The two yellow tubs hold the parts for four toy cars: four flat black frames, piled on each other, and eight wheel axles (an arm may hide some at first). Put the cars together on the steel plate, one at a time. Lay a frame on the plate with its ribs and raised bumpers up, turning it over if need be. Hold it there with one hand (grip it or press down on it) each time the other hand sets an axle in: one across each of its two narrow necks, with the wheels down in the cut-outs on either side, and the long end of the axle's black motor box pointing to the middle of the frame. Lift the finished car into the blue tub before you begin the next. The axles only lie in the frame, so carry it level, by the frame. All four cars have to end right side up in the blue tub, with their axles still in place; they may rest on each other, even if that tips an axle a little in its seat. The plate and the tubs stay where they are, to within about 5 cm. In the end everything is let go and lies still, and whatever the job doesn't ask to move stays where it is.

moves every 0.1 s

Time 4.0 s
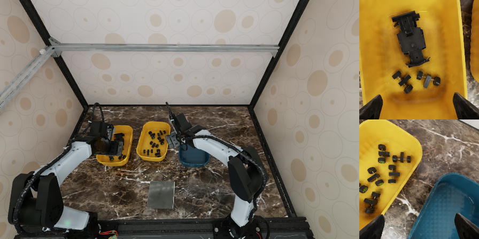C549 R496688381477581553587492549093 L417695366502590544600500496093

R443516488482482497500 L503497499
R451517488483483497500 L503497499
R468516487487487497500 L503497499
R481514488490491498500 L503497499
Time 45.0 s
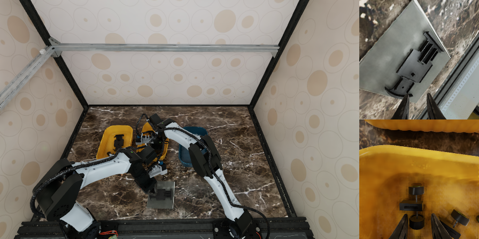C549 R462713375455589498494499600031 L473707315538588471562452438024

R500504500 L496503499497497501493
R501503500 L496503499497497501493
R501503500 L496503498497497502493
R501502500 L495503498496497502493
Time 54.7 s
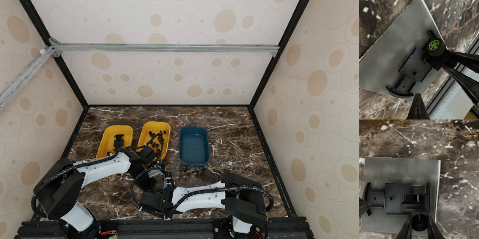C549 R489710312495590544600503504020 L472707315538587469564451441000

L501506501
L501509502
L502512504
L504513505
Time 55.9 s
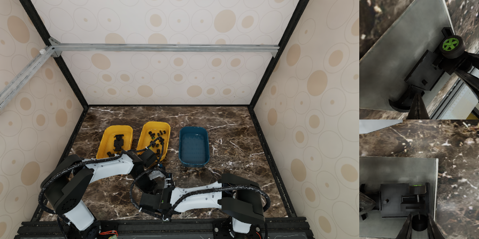C549 R490712312498590544600501502020 L472713315538587467564450442000

R497502502 L499506505503500501500
R496501502 L498507505503500502500
R495499501 L497507505503500503500
R495499501 L497508505503500503500
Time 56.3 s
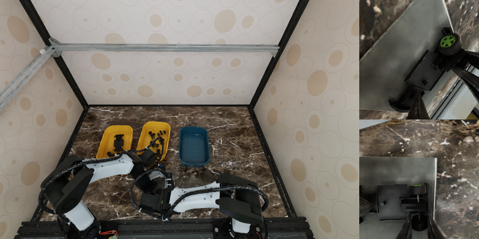C549 R490712312499590544600501501020 L473714315538587467564450442000

R495499501 L497508505503500503500
R495499501 L497508505503500503500
R495499501 L497508505503499503500
R495499501 L497508505503499503500
R495499501 L497508505503500503500
R496499501 L496508505503500503500
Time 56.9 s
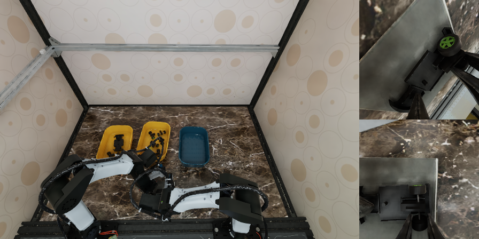C549 R489712312498589545600502501020 L473714315538587467565450442000

R497499501 L496508505503500503500
R498499500 L497508505503500503500
L497508505503500503500
L497508505503500503500
L496508505503500503500
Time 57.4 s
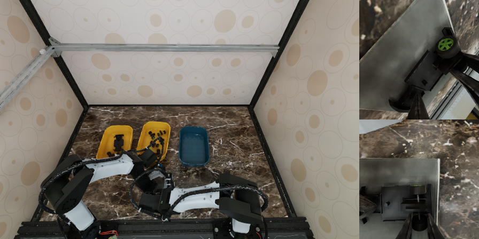C549 R489712313498589545600502500020 L473714315538587467565450442000

R500499500500500500514 L497508505503500503500
R500499500500500500510 L497508505503500503500
R500499500500500500506 L497508505503500503500
L496508505503500503500
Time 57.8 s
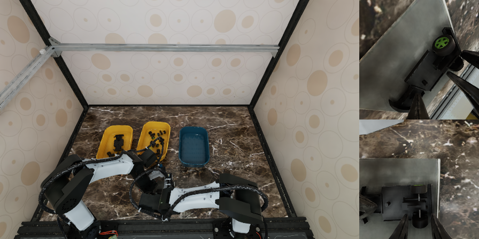C549 R489712313497589545600503500031 L473714315538587467565450442000

L496508505503500503500
L497508505503500503500
L497508505503500503500
L497508505503500503500
R501498500 L497508505503500503500
R501497500 L496508505503500503500
R501493500 L496508505503500503500
R502489500 L496508505503500503500
R502487500 L497508505503500503500
R503485500 L497508505503500503500
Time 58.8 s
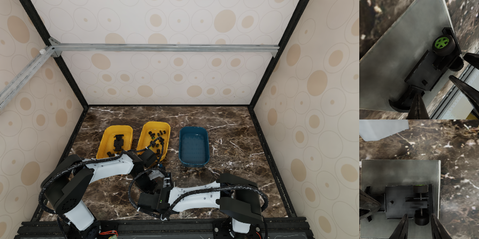C549 R488711313498589545600502500031 L473714315538587467565450442000

R503485500 L497508505503500503500
R503486499 L497508505503500503500
R503488499 L497506505503500502500
R503490500 L498505506503500501500
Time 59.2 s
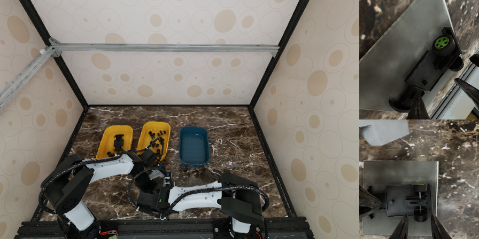C549 R488709313499590545600501500031 L473714315538587467565450442000

R502491500 L500501506504500500500
R501491500 L502497507505500498500
R501488500 L504491508507500497500
R501484500 L506486510508500495500
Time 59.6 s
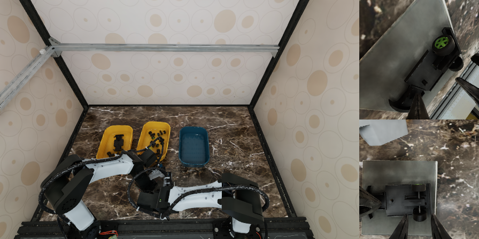C549 R489709313499590544600500500031 L473713315538587468564450442000

R501476500 L506481511509500494500
R502469500 L506477511509500494500
R501463500498501506500 L504470510508500494500
R501460499496501509500 L502465510507500495500
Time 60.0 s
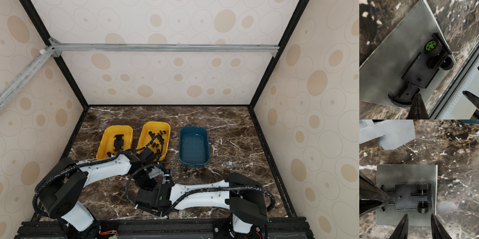C549 R487702313497589545600503500031 L473710316541586471563450440000

R497462499491503519495 L500456512506500496505
R492467497486503528495 L499449515506500497505
R487473497482504537493 L498450525509502498508
R482481495480504542493 L495456532510503499508
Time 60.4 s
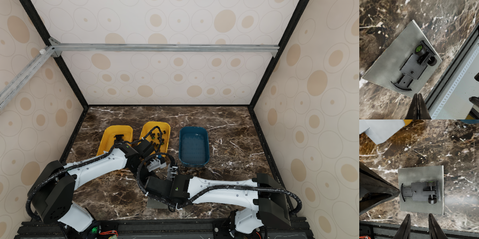C549 R486691314479590539597525495025 L474700320543586474563451439002

R476487492479503546493 L495468550514505502514
R468486492479502549493 L495479563517506503511
R467491493483500544493 L497490575519507505518
R467493494487499539493 L497495581521508506513
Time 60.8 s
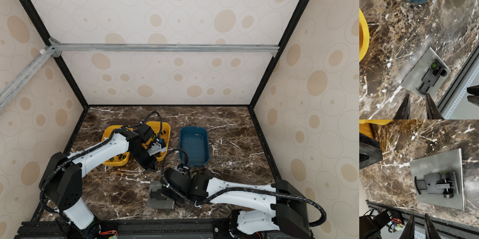C549 R484693313447581524578558477014 L474693341541590486562461431024

R471504495492497529494 L499493585523509506519
R477513496495497522495 L500491588525510505512
R481517499498497517495 L499490588525510505519
R484522500500497513495 L498490588525509505513
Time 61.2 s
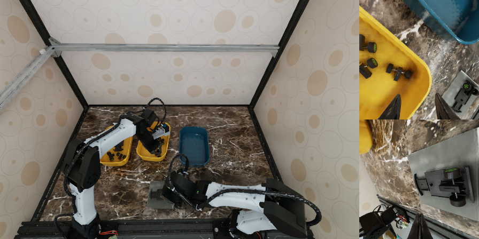C549 R481701312437575519570566473001 L475694367536593502558479421049

R486516501501497511500 L498494579523508505514
R486509502501497511500 L498498568521507505508
R487500502502497511500 L499507552517506504508
R489498501501498510500 L500512543515505502500
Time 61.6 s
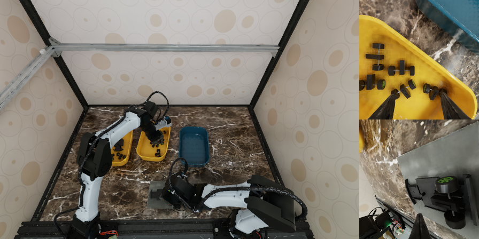C549 R479708312434573519568568473000 L474698385532594512554492416062

R492496500501498508506 L500514532512504501500
R493495500501498507500 L501513525511502500500
R495495499501497506500 L501508519510501499500
R496496499500497506500 L501505515508501499500
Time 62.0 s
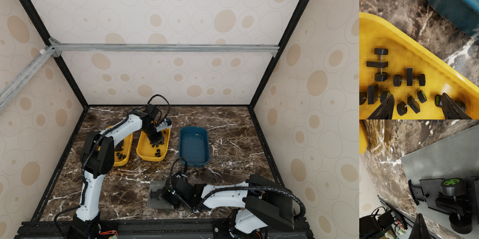C549 R478707312433571520566570474000 L474705388531594515552496415063

R497497498500497505500 L501498514507501499500
R497498498500497505500 L502494515507501499500
R497498498500497504500 L501493513506501499500
R497498498500497504500 L500494512506500500500
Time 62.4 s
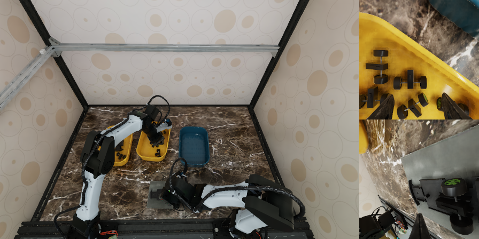C549 R478707312432571520566570474000 L474706389532594516552497415063

R497497498500497504500 L500493512506500500500
R497497498500497504500 L500493512506500499500
R497497498500497505500 L500493511506500499500
R497497498500497505500 L500493511506500499500
R497497498500497504500 L500493511505500499500
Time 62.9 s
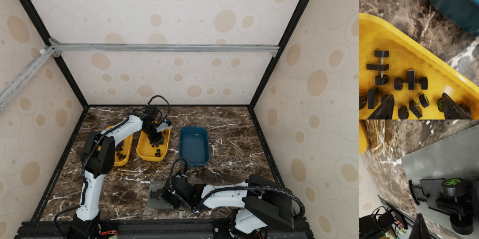C549 R478707312432571520566570474000 L474706389532593516552497415063

R497497498500497504500 L500492511505500499500
R498497498500497504500 L500492511505500499500
R498497498500497504500 L500492511505500499500
R497497498500497504500 L500492511505500499500
R498497498500497504500 L500492510505501500500
R498497498500497504500 L500492509505501500500
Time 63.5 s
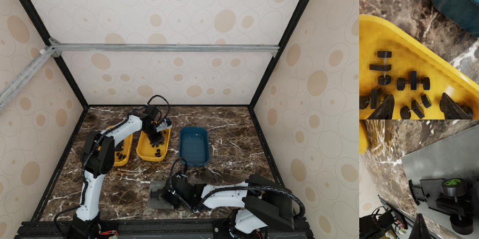C549 R478707312432571519566570474000 L474706390532593518552498415063

R498497498500497504500 L501493507504500500500
R498497498500497504500 L502493506503500499500
R498497498500497504500 L502493505
R497497498500498504500 L502493505
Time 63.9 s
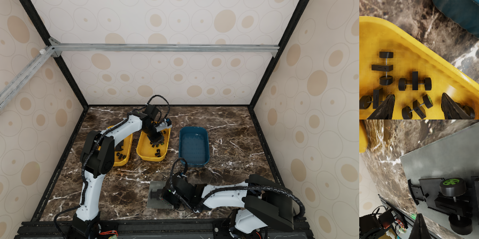C549 R478708312431570518565571473000 L474706390532593518552499414063

R497496499501498503500 L502493505
R497496500501498503500 L502493505
R498497500 L502493505
R498497500 L502493505
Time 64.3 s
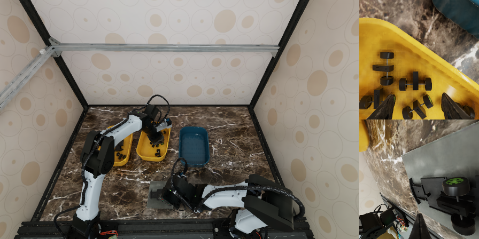C549 R478707312430569518564572474000 L474705391532593519552500414063

R499498500 L501494504
R499498500 L501496502
R499498500 L500498501
hold
L500498501
L501500501
L501501501
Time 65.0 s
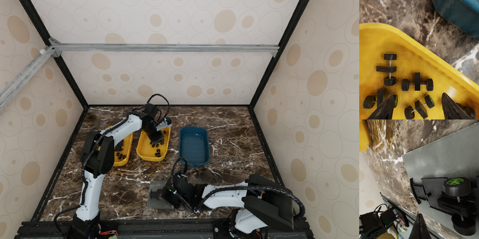C549 R478707312430569518564572474000 L474705391532593520552500415063

L502505501
L503510501501501500500
L503517501
L502525499
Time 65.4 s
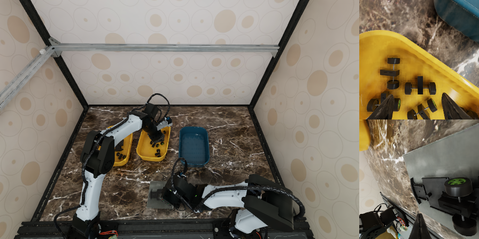C549 R478707312429569518564573475000 L475705393533592522552502414063

L501528497
L500528495498501502500
L501522496
L501516496
